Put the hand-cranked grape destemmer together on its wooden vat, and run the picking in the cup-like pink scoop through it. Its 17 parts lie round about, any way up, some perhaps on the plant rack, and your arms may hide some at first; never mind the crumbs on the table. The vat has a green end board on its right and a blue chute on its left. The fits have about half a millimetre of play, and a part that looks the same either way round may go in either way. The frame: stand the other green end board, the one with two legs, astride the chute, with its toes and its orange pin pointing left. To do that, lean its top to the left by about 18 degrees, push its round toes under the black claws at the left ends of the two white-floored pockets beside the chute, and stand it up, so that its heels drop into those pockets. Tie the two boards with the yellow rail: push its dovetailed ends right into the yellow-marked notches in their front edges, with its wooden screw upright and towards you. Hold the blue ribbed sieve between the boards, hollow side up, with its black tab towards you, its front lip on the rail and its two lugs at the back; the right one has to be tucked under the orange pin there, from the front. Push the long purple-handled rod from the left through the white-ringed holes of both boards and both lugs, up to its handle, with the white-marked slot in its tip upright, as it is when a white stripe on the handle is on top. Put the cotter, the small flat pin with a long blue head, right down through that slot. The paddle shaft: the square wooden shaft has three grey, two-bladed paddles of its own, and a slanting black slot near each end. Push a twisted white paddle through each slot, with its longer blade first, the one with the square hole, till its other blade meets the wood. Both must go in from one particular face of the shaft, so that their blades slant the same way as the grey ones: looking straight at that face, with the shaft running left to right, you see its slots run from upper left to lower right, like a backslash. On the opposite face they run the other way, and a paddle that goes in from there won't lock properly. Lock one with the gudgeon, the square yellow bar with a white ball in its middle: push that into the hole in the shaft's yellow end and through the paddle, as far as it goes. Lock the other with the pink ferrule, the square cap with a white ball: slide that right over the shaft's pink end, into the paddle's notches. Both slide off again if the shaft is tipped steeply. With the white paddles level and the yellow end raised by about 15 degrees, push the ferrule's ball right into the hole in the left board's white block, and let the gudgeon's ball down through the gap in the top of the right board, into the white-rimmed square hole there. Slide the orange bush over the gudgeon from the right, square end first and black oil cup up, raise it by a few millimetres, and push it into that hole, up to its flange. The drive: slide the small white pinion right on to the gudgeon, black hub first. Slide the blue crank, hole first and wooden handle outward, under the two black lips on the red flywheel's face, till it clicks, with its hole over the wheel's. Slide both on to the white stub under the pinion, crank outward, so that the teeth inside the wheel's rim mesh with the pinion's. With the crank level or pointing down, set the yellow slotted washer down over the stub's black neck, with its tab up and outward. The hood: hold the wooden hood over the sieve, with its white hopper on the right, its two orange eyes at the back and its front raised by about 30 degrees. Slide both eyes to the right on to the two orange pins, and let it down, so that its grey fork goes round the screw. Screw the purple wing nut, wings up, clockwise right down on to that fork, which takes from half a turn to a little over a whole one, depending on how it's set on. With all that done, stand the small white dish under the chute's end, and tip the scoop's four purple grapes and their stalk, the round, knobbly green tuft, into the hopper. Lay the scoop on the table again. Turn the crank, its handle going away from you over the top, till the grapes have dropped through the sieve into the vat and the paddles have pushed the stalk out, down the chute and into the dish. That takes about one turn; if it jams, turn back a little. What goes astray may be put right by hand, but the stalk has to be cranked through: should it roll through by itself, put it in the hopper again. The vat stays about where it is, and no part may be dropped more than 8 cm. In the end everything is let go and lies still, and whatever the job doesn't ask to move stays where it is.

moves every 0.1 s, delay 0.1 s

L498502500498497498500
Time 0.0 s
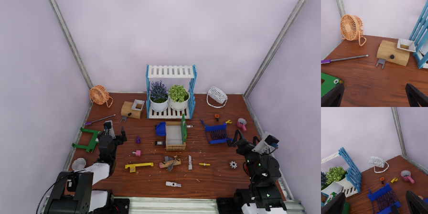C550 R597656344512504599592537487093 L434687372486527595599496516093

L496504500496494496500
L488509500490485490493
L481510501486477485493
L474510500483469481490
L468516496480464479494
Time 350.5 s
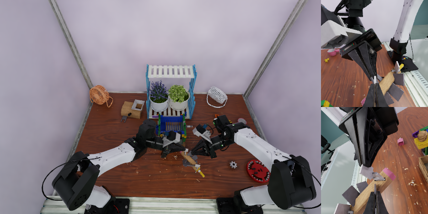C550 R533675330410538477498549587003 L528664329598517486486501401002

R499497499 L498516505498497503499
R499497500 L500500500500500500499
R499497500
R499497499
R499497500
R499497500
R499497500 L499501501
R499497500 L499502501500499501499
R499497500 L499503502
R499497500 L499504502499498501499
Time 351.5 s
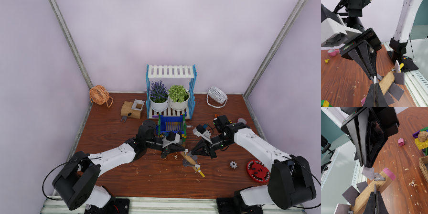C550 R533675329410537477498549587003 L528665329598517486486502401002

R499497500 L498505502
R499497500 L498506502
R499497500 L498507502
R499498500 L498508502
R499498500 L498509502
R499498500 L498510502
L498511502
L498512502
L498513502
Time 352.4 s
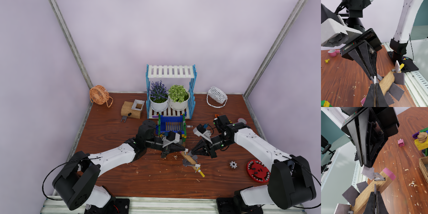C550 R533674330410536477498549587003 L528664329598516486486502401002

L498514502
L499515502
L499515501
L499516501
L499517501
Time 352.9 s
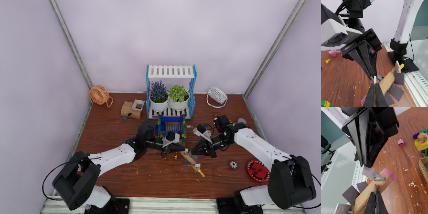C550 R533674330410536478498548587003 L527664329598516487486502401002

L499518502499498502499
L499519502499498503499
L499519502499498503499
L499519501499499503499
L499519501499499503499
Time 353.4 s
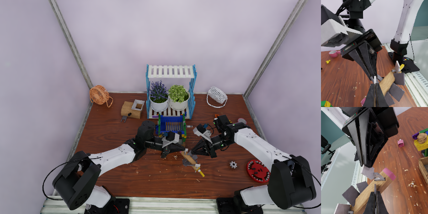C550 R533674330410536478498548588003 L527664329598515487487503401002

L499519501498499503499
L499519501498498503499
L499519501498499504499
L499519501498499504499
L499519501498499504499
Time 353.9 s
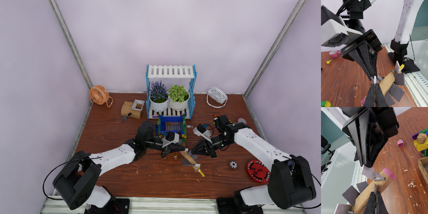C550 R533674330409536478498548588003 L527664329598514487487503401002

L499519501498499504499
L499519501498499504499
L499519501498499504499
L500500500500500500499
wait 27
L500502501500500500499
hold
L500502501
L500502501
L500502501
L500502501
L500502501
L500502501
L500502501
L500502501
L500503501
L500503500
L500503501
L500503501
L500503501
L500503501
L500500500
hold
hold
hold
hold
hold
R501502500
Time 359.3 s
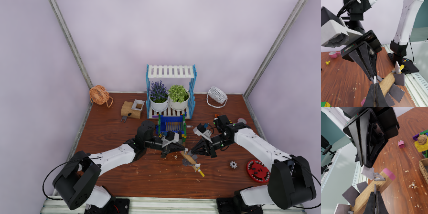C550 R533673330409535478497549587003 L527663329598513487486502401002

hold
R501502500
R501502500
R501502500
R501502500
R501502500
R501502500
R501502500 L499501501500499500499
R501502500 L499502502
R501502500 L498502503499499501499
R501502500 L498503503
R501503500 L498503503
R501503500 L498503503499498501499
R501503500 L498503503
R501503500 L498503503
R501503500 L498503503
R501503500 L498503503
R501503500 L498503503
R501503500 L498503502
R501503500 L498503502
R501503500 L499503501
R501502500 L499503501
R501502500 L499503501
R501502500 L499503501
R501502500 L499503501
R501502500 L499502501
R501502500 L500503501
R501502501 L500503501
R501502500 L500502501
R501502500 L500502501
R501502500
R502503500
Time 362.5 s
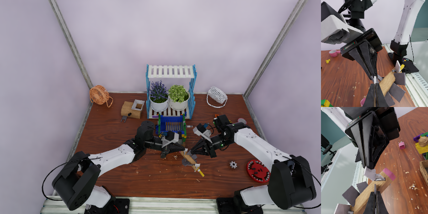C550 R533673330409534477496548588003 L527664329598514488487500401002

R502504500 L500498500
R501504500 L501498500
R501504500 L501498500
R501504500 L500498500
R501504500 L500498500
R501504500 L501498500
R501504500
R501503500 L500499500
R501503500 L500500500
R501503500 L500502500
R501503500 L500503500
R501503500 L500504500
R501502500 L500505500501500500499
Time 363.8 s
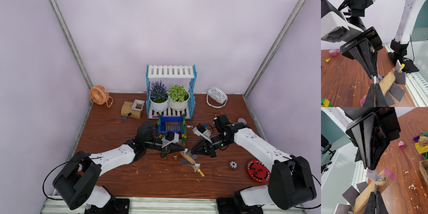C550 R533673330409535477496547588003 L527665329598515488488500401002

L500506500
L500507499
L501508497
L500509497
L500510498499500502499
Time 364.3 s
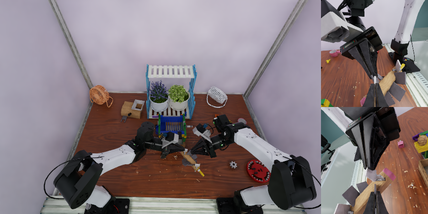C550 R533674330409536478497547588003 L527665329598514488488502401002

L500511499
L500511499498499502499
L500510498498500502499
L500509498
L500508499498499502499
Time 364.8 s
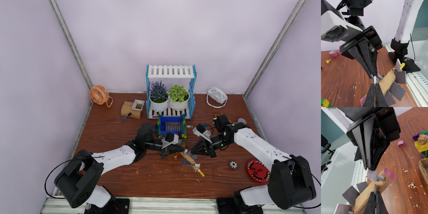C550 R533674330410536477497547588003 L527666329598513488487502401002

L500508499498499502499
L500508499498499502499
L500507499498499502499
L500506499498500502499
L500504500
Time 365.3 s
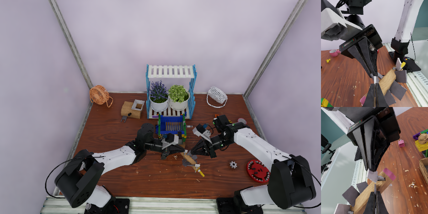C550 R533674330410536477497548588003 L527667329598514488488502401002

L500504500
L499503499
L499502499
L500500500500500500499
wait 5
L501501500
L502501500
L502501500
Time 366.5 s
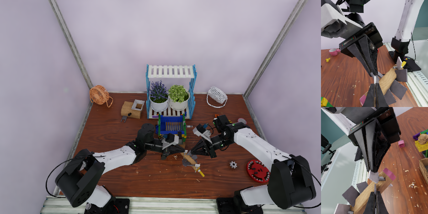C550 R533674330409536477497548588003 L527668329598514488488502401002

L502501501
L501500501
L501501501
L501502501
L501502501
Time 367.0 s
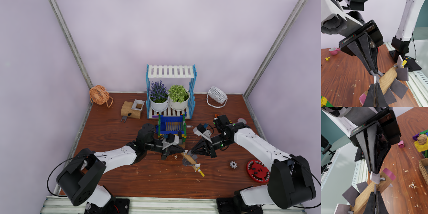C550 R533674330409535478497548588003 L528669329598515489488501401002

L501503501
L501502501
R499499499 L501502501
R499499499
R499499499
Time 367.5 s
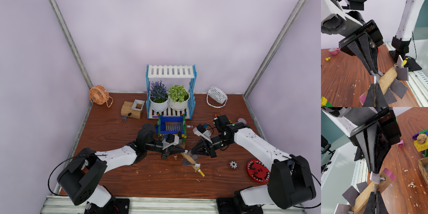C550 R533674330409536478497548588003 L528669330598514489488502401002

R499498499
R499498499
R499498499
R499498499
R499498499
R499498500 L500500500500500500514
R499498500 L500500500500499500509
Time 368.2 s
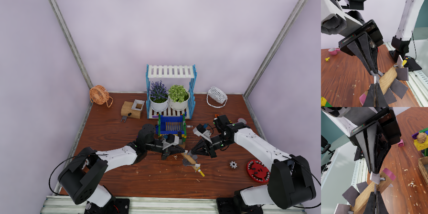C550 R533674330410537478498548588003 L528669330598514488488502401002

R500498499 L500499501500499500505
L500494502
L500494501
L500494500
L501494500
L500494500
L500494501
L500494500
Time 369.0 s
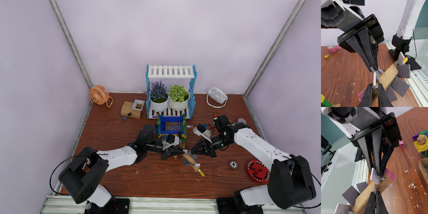C550 R533674330409535478497548588003 L528671330598515489489499401010

L500495500
L500495500
L500496500
L500496501
L500497500
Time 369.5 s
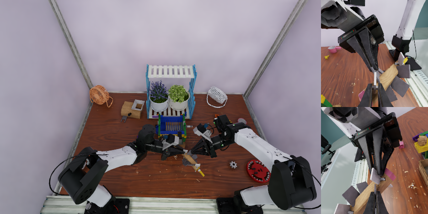C550 R533673330409535478497547588003 L528671330598515489489500401010

L501497500
R500502501 L501497500
R500502501 L500497500
R500502501 L500497500
R500502501 L500497500
R500502501 L501498500
R500502501
R500502501
R500502501
R500502501
R500502501
R500502501
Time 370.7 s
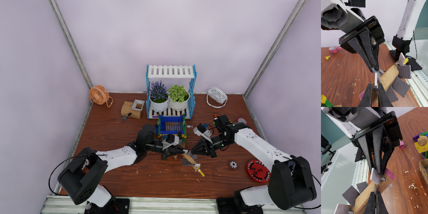C550 R533673330409535478497548588003 L528670330598515489489500401010

hold
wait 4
L494499502
L488498504
L471501506501500502500
L456504507501501504500
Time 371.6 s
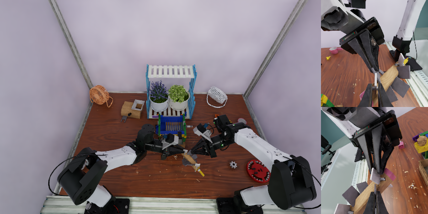C550 R533673330409535478497548588003 L526669331598514490490501401010

L443520507500502511509
L437538505498504517509
L435551503496505522512
L433554499495506523507
L431558494494507524510
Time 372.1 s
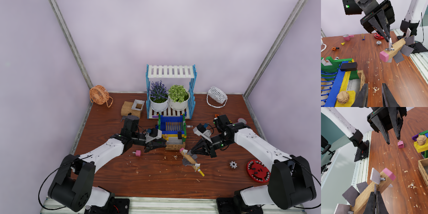C550 R533674330409535478497548588003 L505675341596529498495508400023

L428559491492507524507
L428556489493507524511
L431552487494507524507
L436546487495508522509
L439542490495507521506
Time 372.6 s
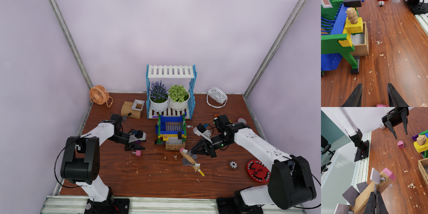C550 R533674330409535478497548588003 L478695348583556498494505400039

L453533490494506516506
L466524488493505512500
L483514484492505507500
L492507483492503503500
L497504483491502500500
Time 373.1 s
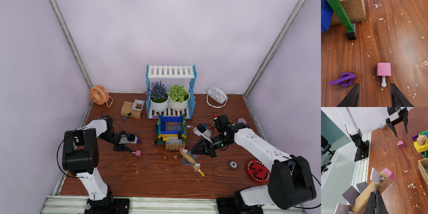C550 R533674330409535478497548588003 L463705350570571496488507401046

L499502483490501499500
L500502484490500498500
L500501484490500498500
L500501486491500498500
L500500489493500498500
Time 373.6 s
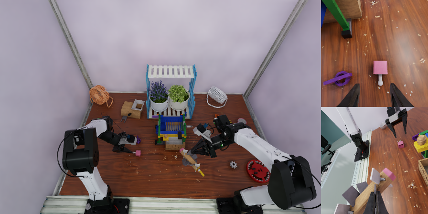C550 R533674330409535478497548588003 L462706348570571493487504401046

L501499492495500499500
L501498496
L501498498
hold
hold
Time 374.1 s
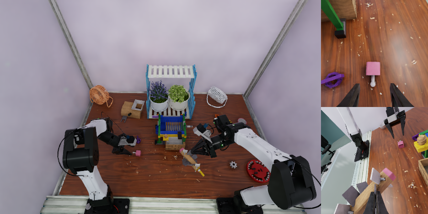C550 R533674330409535478497548588003 L462706346570570489487498401046

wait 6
L503502502
L505503502502500499500
L507505502
L506505501
L508506499
L508507498
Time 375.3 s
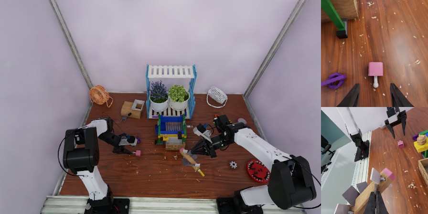C550 R533674330409535478497548588003 L463707347570571491486500401046

L509508497
L510509497
L510509498
L510509498
L508508498500498497500
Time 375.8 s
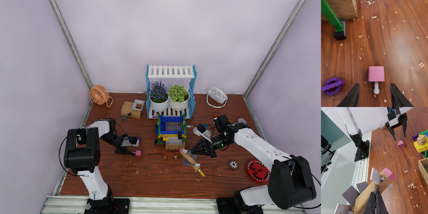C550 R533674330409535478497548588003 L465709346570571491486501401046

L508509497499498497500
L509509497499499498500
L510509498
L511510497
L510511496498498498500
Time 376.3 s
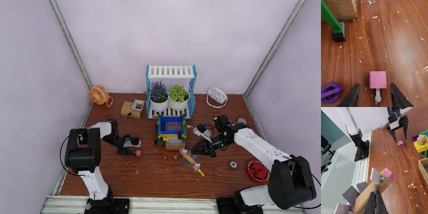C550 R533674330409535478497548588003 L468711347570571492486502401046

L508509496498498498500
L508509497498498498500
L508509498498499498500
L510510497498499497500
L508509496498499497500
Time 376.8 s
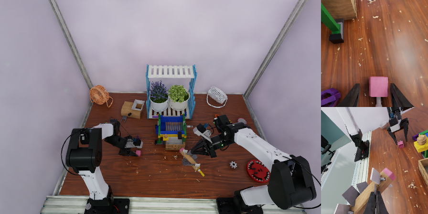C550 R533674330409535478497548588003 L470713346570571492486502401046

L507508496498499498500
L507507496
L506507496
L505506496498499498500
L503505496498499498500
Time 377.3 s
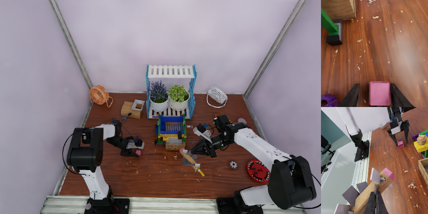C550 R533674330409535478497548588003 L471714346570571492486503401046

L503505496498499498500
L503505495497499498500
L503505495497499498500
L503504496
L502502498
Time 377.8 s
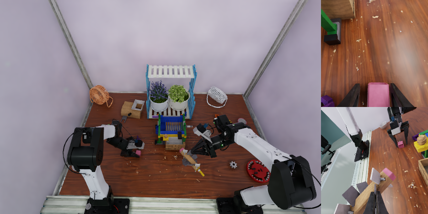C550 R533674330409535478497548588003 L472715346570570492487501401046

hold
hold
hold
hold
L500500499500500500460
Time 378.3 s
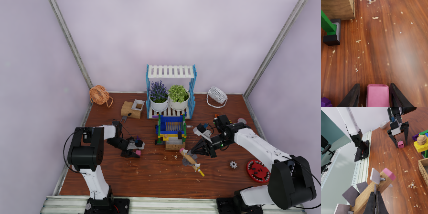C550 R533674330409535478497548588003 L472716346571570491487501401046

L500500499500500500460
L500500500500500500475
L499500500501500501475
L499500500500500501475
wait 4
R494502495502496497498 L499493500
R487504489505493495498 L499486500
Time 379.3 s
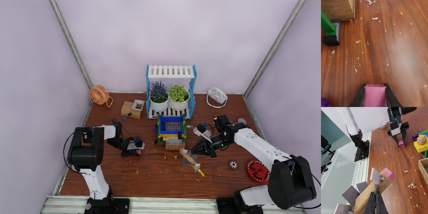C550 R533674330409536478497548588003 L472716345572569491488500401026

R473509480511486489498 L509471495503505500490
R464513476517481484498 L518457492507509498490
R467511481518484485498 L537447485512517496490
R476508492516489488498 L550445478515523494490
R489507504511497492498 L559446471515528493490
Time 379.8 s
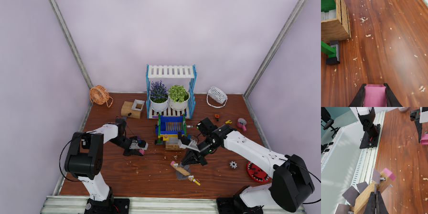C550 R522677317422549461480540590003 L477707342571569488479504402026

R495505510507501495498 L562446470515528491490
R498502510505502497498 L559449473515525491490
R498499508504502499498 L556452473514522491490
R498498507503502500498 L542465479509513493490
R497497507503501500498 L530477485505505495490
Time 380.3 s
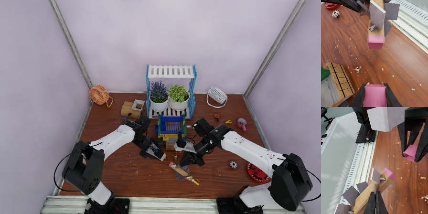C550 R520679317427557462480535591003 L502690328568568473444524420026

R498497506503501500498 L516486495503500496490
R498497504 L509489503503498497490
L504491505503498497490
L503491505503498497490
L502492505503499497490
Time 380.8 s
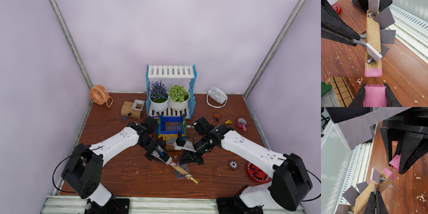C550 R519679319427558465481533593003 L509687323568567470441525424026

L502492504503499497490
L502492503503500497490
L502494503502500498490
L501497502
L501498501
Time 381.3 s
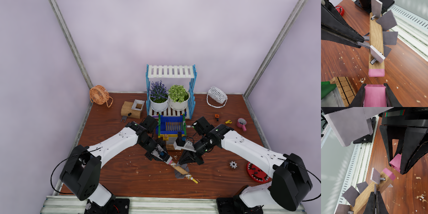C550 R519679319427558465481533593003 L509685323569567472441528424026

L501498501
L501498501
L501498501
L501498501
L501498501
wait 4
